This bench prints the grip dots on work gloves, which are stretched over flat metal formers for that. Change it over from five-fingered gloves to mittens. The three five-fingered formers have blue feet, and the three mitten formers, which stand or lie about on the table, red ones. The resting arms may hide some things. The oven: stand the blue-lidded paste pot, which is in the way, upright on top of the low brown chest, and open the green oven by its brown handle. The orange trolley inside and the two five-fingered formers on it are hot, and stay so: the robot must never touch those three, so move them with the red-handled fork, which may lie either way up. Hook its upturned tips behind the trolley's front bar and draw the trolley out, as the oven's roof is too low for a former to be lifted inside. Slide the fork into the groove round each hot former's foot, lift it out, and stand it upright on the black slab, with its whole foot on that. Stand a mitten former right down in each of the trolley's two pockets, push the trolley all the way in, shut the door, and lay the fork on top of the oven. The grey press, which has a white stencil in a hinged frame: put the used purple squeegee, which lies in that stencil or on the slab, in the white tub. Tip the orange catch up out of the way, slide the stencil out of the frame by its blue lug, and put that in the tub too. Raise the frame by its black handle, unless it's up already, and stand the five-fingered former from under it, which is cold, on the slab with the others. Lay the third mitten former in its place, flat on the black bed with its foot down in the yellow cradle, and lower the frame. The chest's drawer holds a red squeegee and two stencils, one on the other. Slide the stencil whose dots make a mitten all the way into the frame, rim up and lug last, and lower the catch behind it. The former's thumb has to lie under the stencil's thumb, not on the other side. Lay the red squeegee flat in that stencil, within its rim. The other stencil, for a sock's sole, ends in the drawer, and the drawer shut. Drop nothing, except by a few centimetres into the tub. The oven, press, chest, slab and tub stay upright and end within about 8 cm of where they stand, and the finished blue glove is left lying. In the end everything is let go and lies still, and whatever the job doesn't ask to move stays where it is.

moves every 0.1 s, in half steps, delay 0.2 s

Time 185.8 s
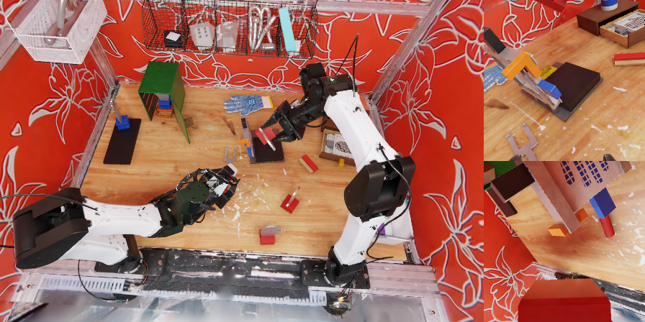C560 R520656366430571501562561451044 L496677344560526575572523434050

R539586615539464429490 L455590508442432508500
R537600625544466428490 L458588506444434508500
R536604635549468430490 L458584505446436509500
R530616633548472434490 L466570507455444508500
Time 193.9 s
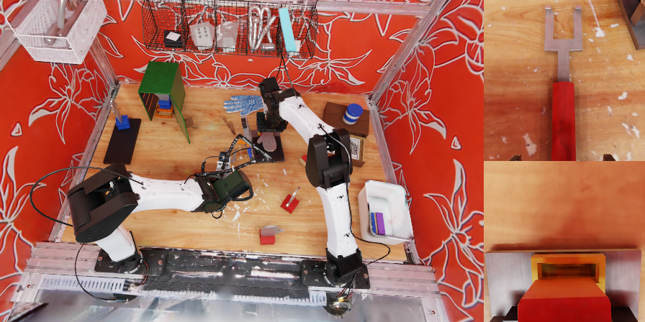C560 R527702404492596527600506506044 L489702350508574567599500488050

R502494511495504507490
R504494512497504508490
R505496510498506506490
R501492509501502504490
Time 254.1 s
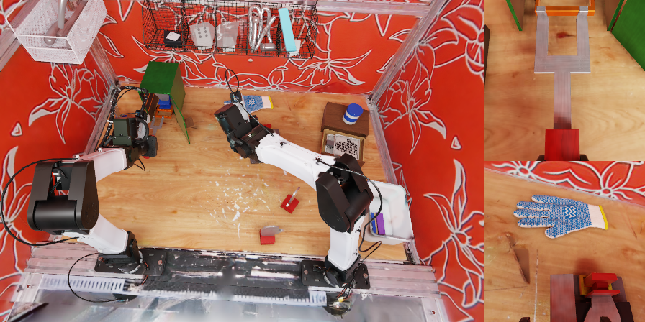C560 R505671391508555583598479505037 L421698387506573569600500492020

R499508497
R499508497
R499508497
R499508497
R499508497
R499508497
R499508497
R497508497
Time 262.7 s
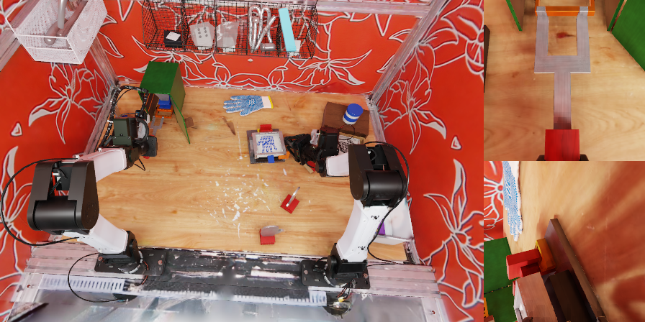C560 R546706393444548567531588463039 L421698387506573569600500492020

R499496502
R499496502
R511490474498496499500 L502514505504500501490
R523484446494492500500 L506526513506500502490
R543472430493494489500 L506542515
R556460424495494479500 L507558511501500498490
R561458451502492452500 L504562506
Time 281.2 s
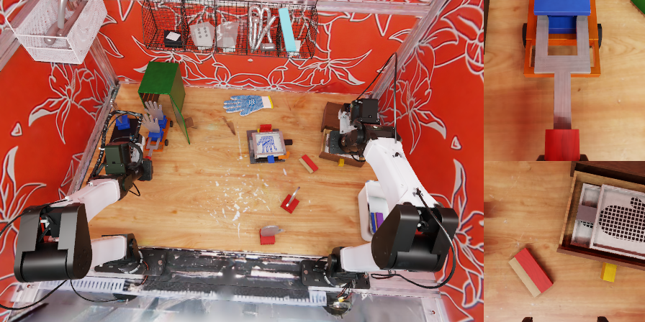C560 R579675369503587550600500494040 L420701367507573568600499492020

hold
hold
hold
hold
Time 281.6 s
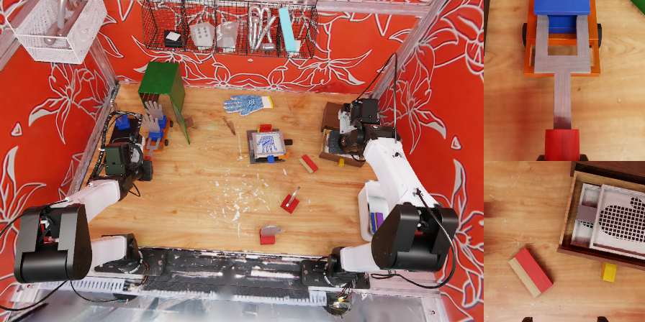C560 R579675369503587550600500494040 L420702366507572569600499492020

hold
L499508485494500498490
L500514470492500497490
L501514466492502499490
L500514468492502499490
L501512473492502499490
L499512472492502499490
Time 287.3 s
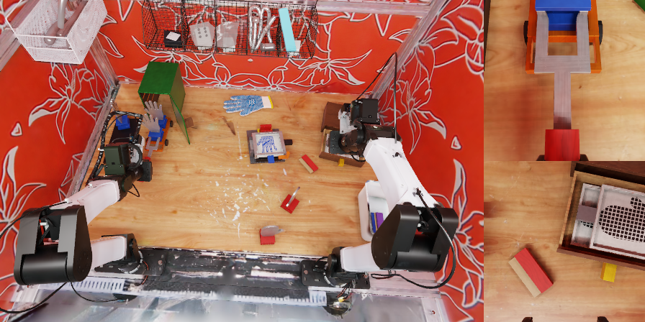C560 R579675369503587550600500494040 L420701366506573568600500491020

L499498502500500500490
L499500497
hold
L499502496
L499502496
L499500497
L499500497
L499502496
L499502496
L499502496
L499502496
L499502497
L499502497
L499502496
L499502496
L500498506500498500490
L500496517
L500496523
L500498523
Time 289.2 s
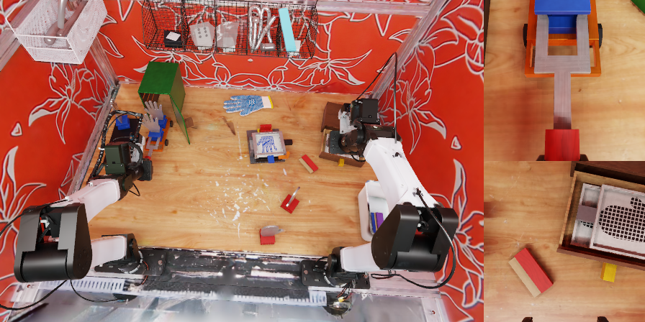C560 R579675369503587550600500494040 L420701367506573568600499491020

L500500523
L500500523
L500498530
L502496532
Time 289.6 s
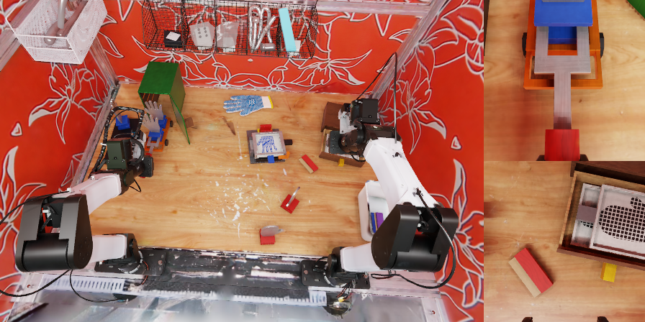C560 R579675369503587550600500494040 L420702370506573568600499492020

L502494526
L500496523
L499498521
L501500522
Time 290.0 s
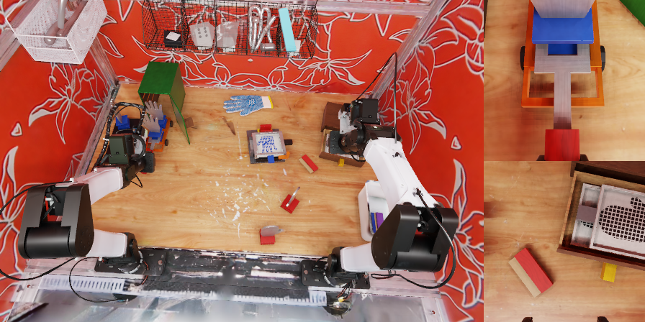C560 R579675369503587550600500494040 L421702374506573568600499492020

L501500522
L501498522
L500498519
L500498513
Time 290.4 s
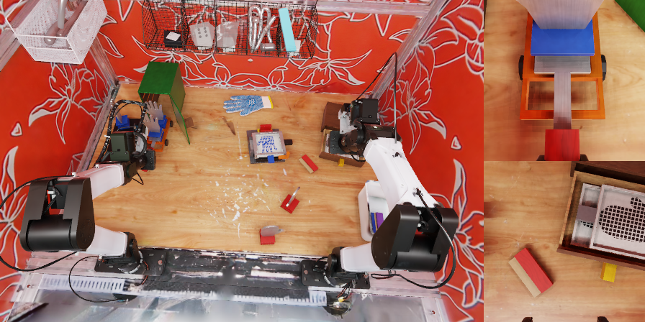C560 R579675369503587550600500494040 L421702377506573568600499492020

L500498506
L499500502
L499502497500500500490
hold
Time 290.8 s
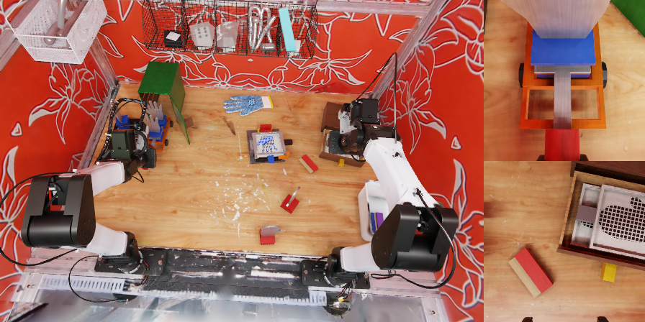C560 R579675369503587550600500494040 L421702378506573568600499492020

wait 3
L499494491496502499490
L498488487494504498490
L500480483494504498490
L500470487496504499490
L498462487496502499490
L498460487
L497438497503502499490
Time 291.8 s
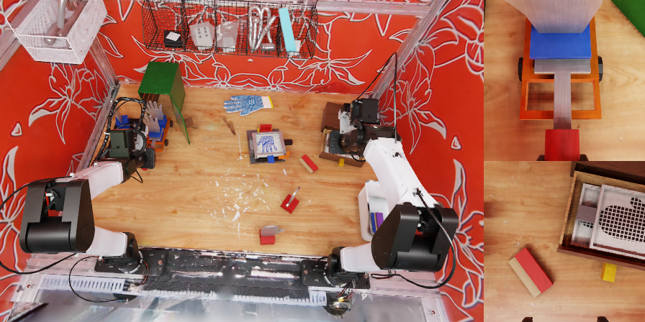C560 R579675369503587550600500494040 L421700376507575566600499491020

L497416508509502499490
L498426512511502499490
L499448510511502499490
L500480506
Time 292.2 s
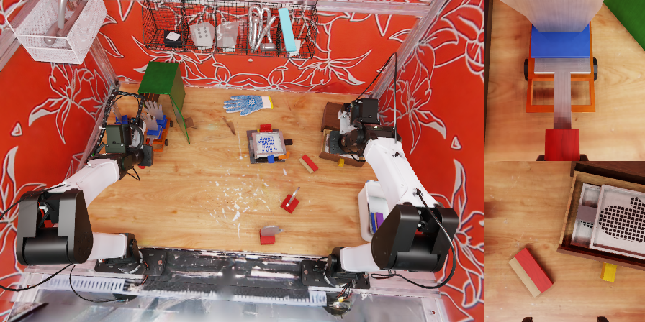C560 R579675369503587550600500494040 L421693375507576565600498492020

L501496504502500501490
L500494506
L500494506
L498494506
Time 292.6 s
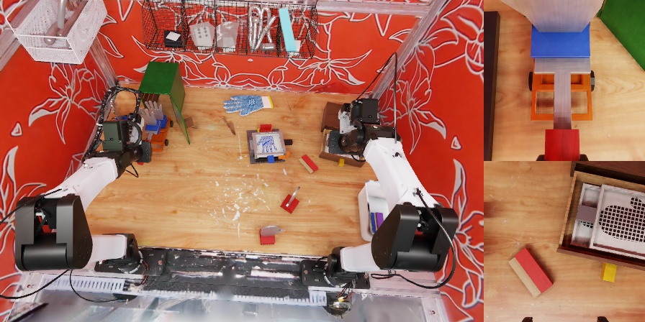C560 R579675369503587550600500494040 L421690376507574567600499492020

L498494506
L498494506
L498494506
L498494506
L498494506
L500494506
L500494506
L500494506
L500494506
L500494506
L501494504
L499494504
L499496504
L497484501
L496474501502498501490
L486476474502492501490
L476480447503486499490
L454488431506478500490
L436508423504470499490
L444520441500474500490
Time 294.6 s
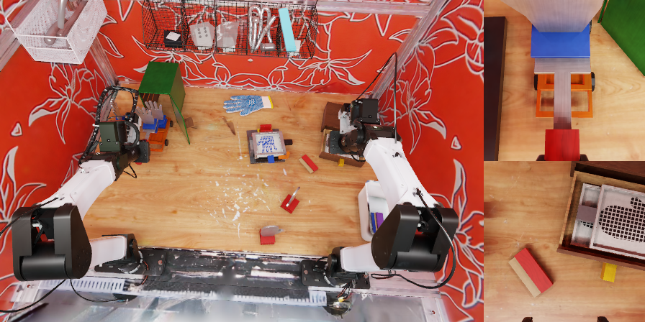C560 R579675369503587550600500494040 L420687375506573568600499493020

L442520478500474500490
L436514514504474501490
L433510530506474500490
L432510549506476500490
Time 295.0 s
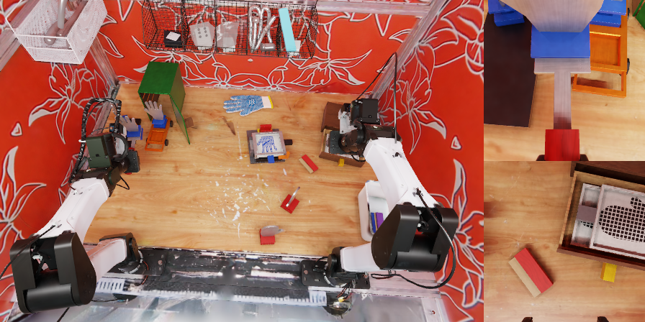C560 R579675369503587550600500494040 L410687366495570571600499508020

L437500565508478501490
L445490572510482501490
L450488572513484505490
L454494565515486505490
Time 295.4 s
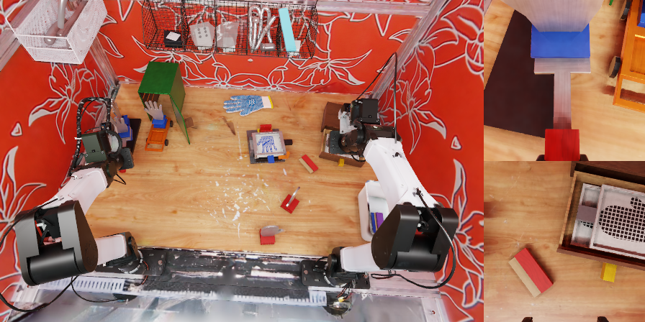C560 R579675369503587550600500494040 L401693371488573567598499519020

L468520538509490503490
L480540514504492501490
L489540501
L494542494500496500490
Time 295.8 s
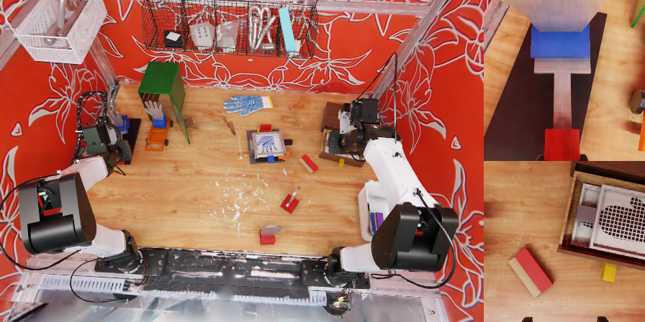C560 R579675369503587550600500494040 L396696379484571568597499524020

L496544486494496498490
L496540482492496497490
L496538480490496499490
L497538478490496499490
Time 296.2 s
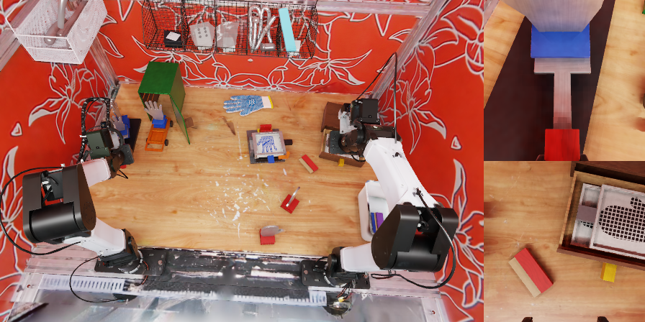C560 R579675369503587550600500494040 L396702379484572567597499525020

L498536480492496499490
L499534478492496497490
L499530478492498497490
L498526480492498497490
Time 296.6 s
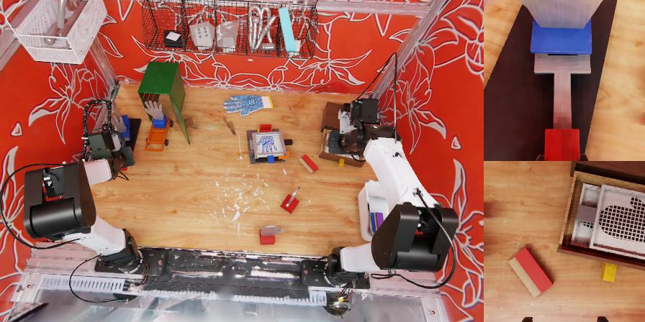C560 R579675369503587550600500494040 L396705378484573566597499525020

L502516488494500498490
L504506495496500499490
L504506495
L504506495
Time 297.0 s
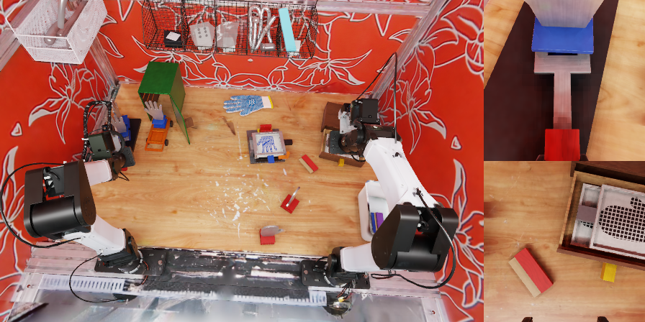C560 R579675369503587550600500494040 L396705378483573566597499525020

L502506494
L502506494
L500506494
L502506494
L502506494
L500506494
L500506494
L500506494
L502506494
L502506494
L500506494
L499508496
L499510497
L500516494
L502524488494500498490
L503522491
L503518491
L501508496
L499500502500500500490
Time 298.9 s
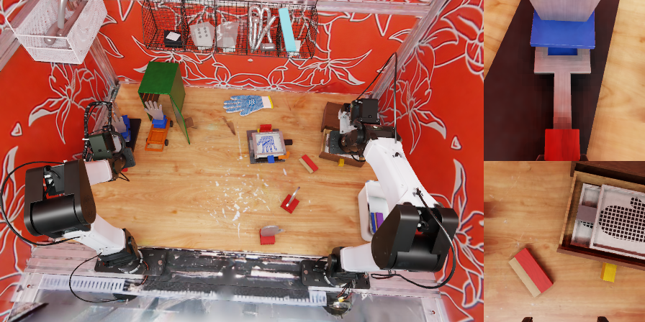C560 R579675369503587550600500494040 L396706378484574566597499525020

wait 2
L502500494
L504498489
L504500482
L506502477
L509508461
L513514450494500498490
L514512448
L513510450
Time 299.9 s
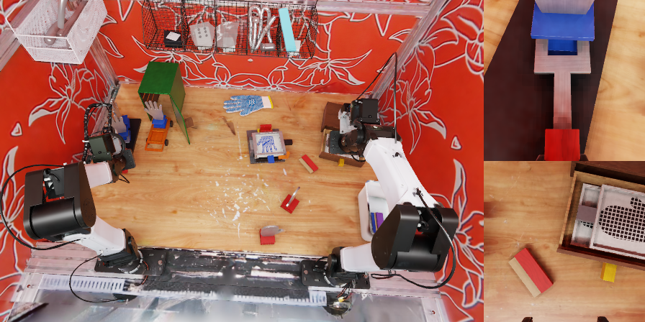C560 R579675369503587550600500494040 L397706375484574566597499525020

L513510450
L513512450494500498490
L512512460494500498490
L511512463
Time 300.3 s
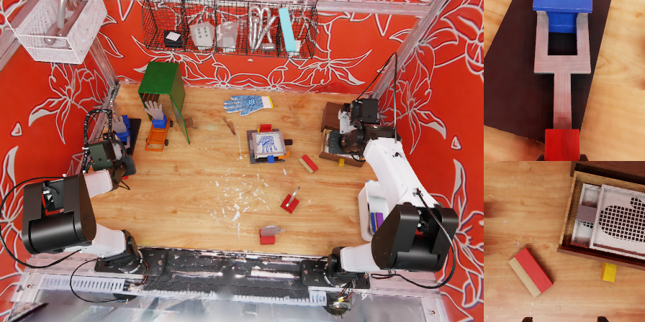C560 R579675369503587550600500494040 L398706370484574566597499525020

L510510465
L511510463
L509510469
L507514475
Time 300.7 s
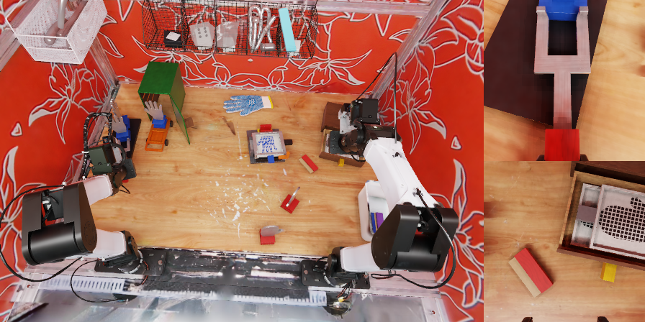C560 R579675369503587550600500494040 L399706367484574566597499526020

L505516479
L505512485496500499490
L503508491498500499490
L502506494500500500490
L500506494
L502506494
L502506494
L502506494
L502508494
L502508494
L501508492
L503508492
L503508492
L503508492
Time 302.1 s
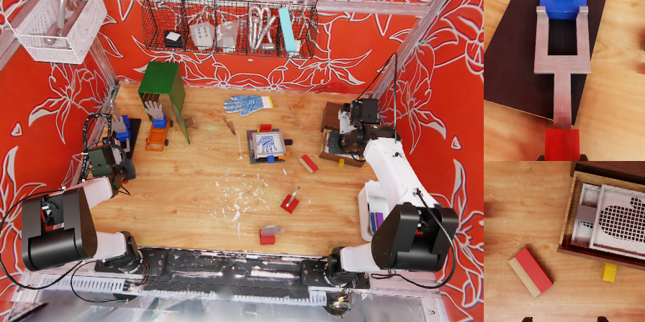C560 R579675369503587550600500494040 L399705366484573566597499526020

L501508492
L501508492
L503508492
L508504477492502499490
L513498462486502497490
L538476464488514498490
L562456473494528498490
L604454506502552501490
L632460535506568502490
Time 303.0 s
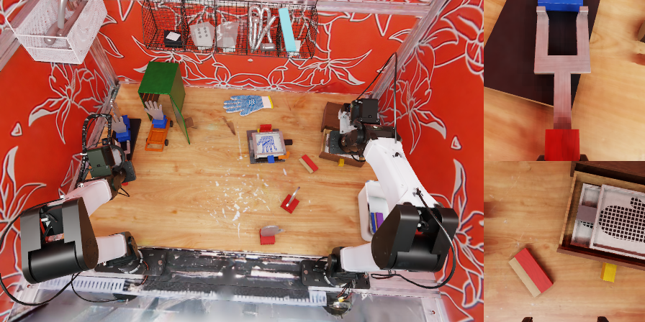C560 R579675369503587550600500494040 L400704363484575564597499525020

L611488547506558500490
L574506549506538500490
L530518542504516501490
L509514541504504501490
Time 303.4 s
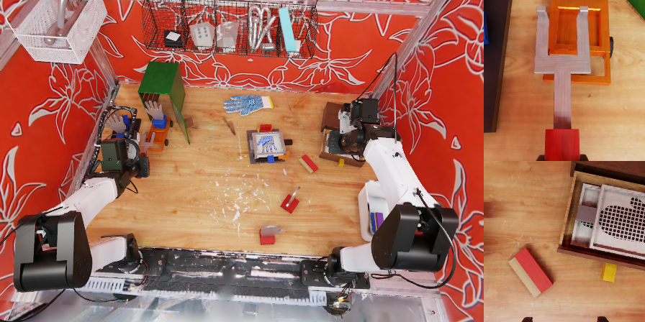C560 R579675369503587550600500494040 L418698368504573568600499496020

L506500544506502502490
L505494546506502502490
L505492540
L505494534
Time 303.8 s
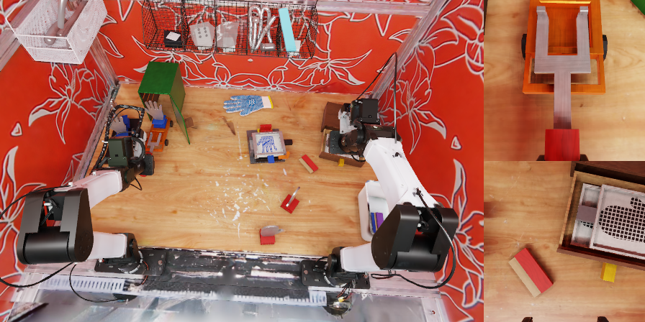C560 R579675369503587550600500494040 L420702372506574567600498493020

L504496525
L505498523
L505498516
L504496512
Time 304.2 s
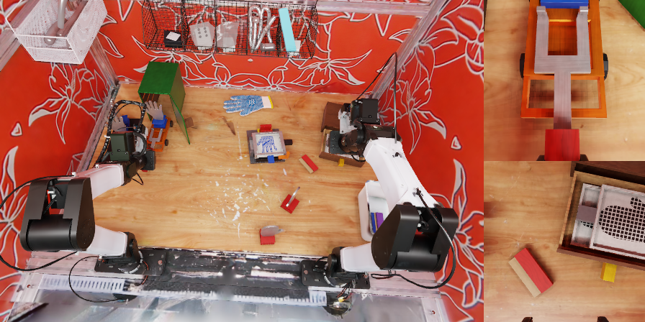C560 R579675369503587550600500494040 L421702376506574567600499492020

L502494507
L501494504
L501494504
L501494504
L501494504
L501494504
L501494504
L501494504
L501496504
L501496504
L501496503
hold
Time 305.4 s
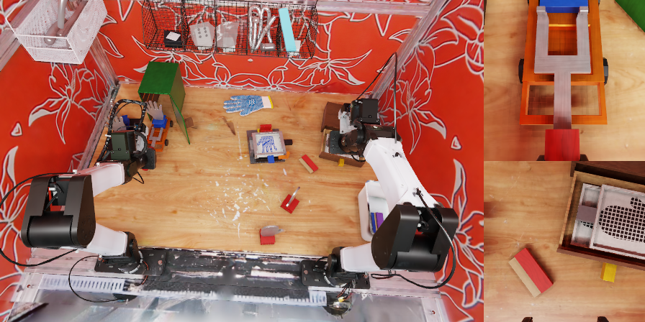C560 R579675369503587550600500494040 L421702377506573568600499492020

hold
L503498503501502498490
L504498506
L504498508
L504500508
L504504508499502497490
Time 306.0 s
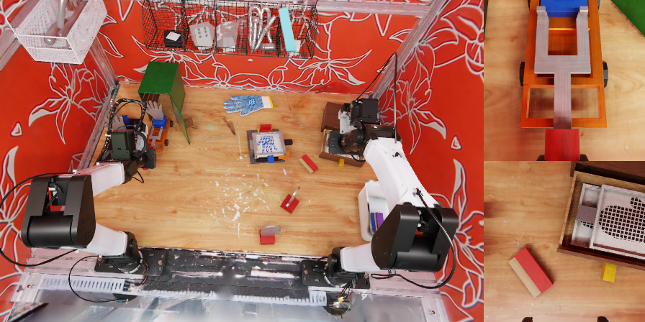C560 R579675369503587550600500494040 L421702378506573568600499492020

L504508506
L508508507
L511508506497504497490
L510506508
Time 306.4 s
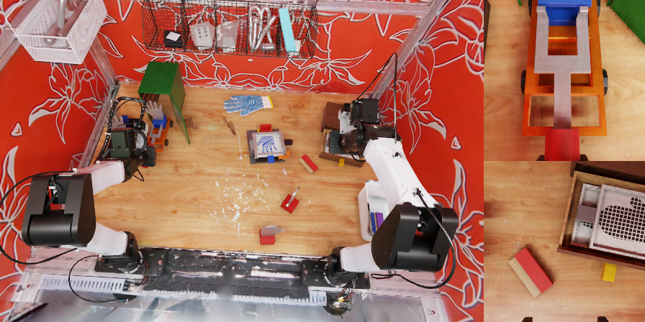C560 R579675369503587550600500494040 L421701379506572569600499492020

L510508508
L507508509498502499490
L504508508
L504508508
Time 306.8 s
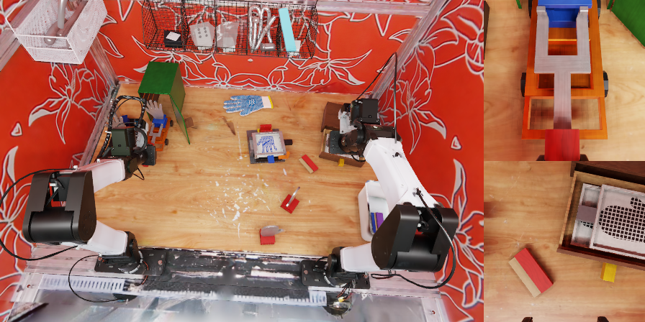C560 R579675369503587550600500494040 L421701381506572569600499492020

L503506510
L504504508
L504504506
L502504501
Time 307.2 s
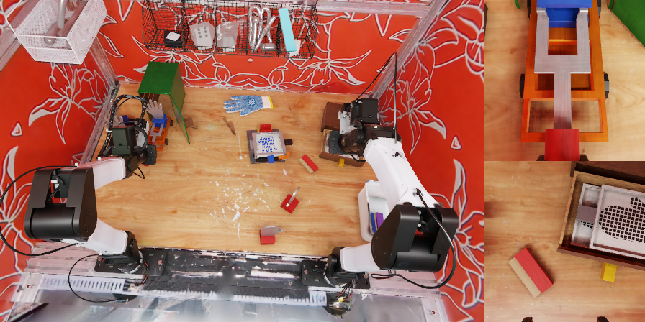C560 R579675369503587550600500494040 L421701381506573568600499492020

L502504501500500500490
hold
hold
hold
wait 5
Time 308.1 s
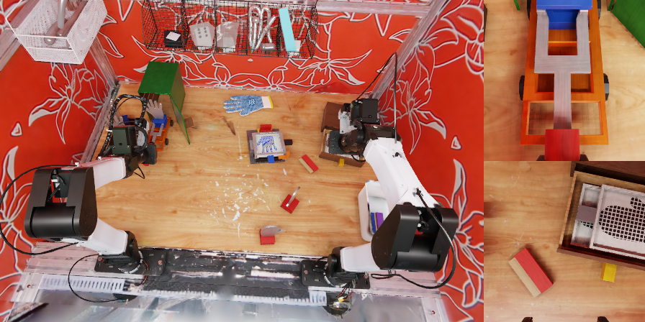C560 R579675369503587550600500494040 L421701382506572569600499492020

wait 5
L500506500496500499490
L499508504494498500490
L501508509494500500490
L503504516
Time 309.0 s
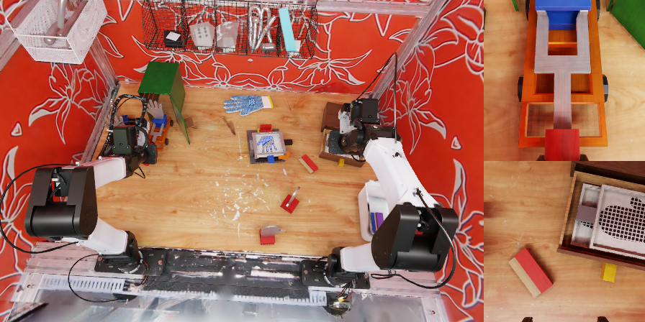C560 R579675369503587550600500494040 L421702382506572569600499492020

L504498518
L502500518494500498490
L500500523
L501500528
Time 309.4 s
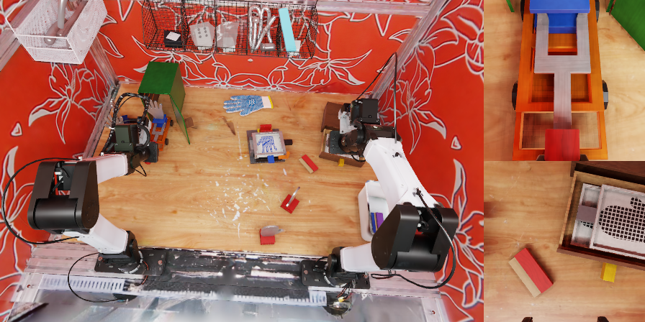C560 R579675369503587550600500494040 L422703384507573568600499491020

L502502526
L501504522494498500490
L501506515494498500490
L500506513494498500490
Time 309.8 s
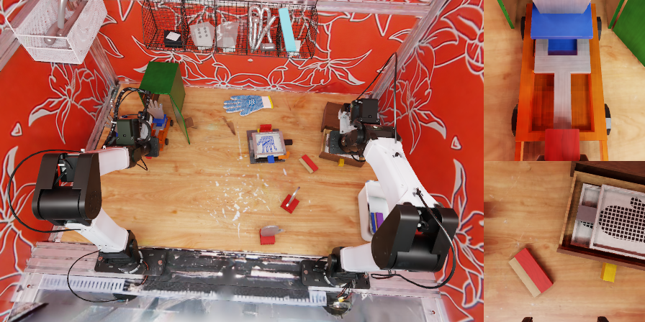C560 R579675369503587550600500494040 L422702390507573568600499491020

L499504510494498500490
L499502510
L498502506
L498504499
